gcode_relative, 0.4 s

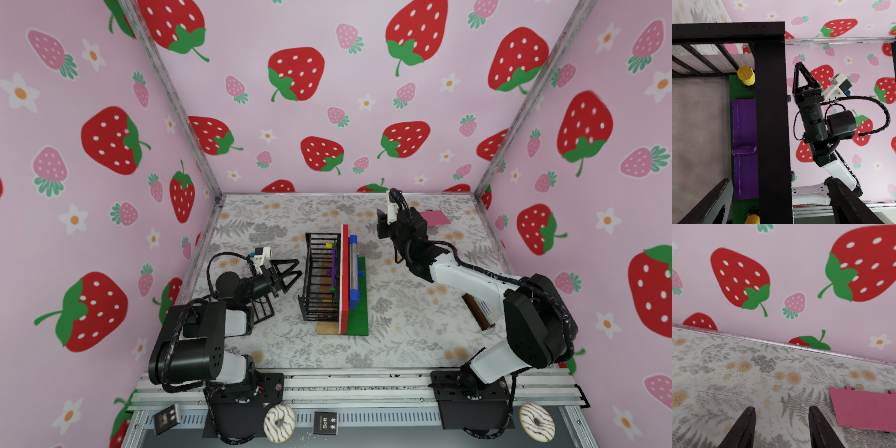R 440 -95 246, 95 20 -24, 21 -98 3, 35. L 272 172 189, 48 -88 4, -6 1 100, 65. Camera -117 65 878, 62 -1 -78, -1 -100 0

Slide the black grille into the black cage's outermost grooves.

T1 G91 G1 X0.0 Y0.0 Z0.0 A0.0 B0.0 C0.0 S35.3
T2 G91 G1 X0.2 Y0.1 Z0.0 A0.1 B0.1 C0.3 S64.8
